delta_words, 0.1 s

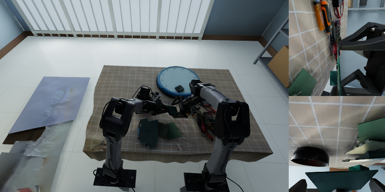R 184 717 465, -62 78 3, 0 3 -100, 88. L 137 712 462, 94 34 -6, 34 -94 -1, 3. Camera 824, 0 78 63, 100 1 0

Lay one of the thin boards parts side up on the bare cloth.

R right 17 up 20 near 2 tipaway 0 L close 3
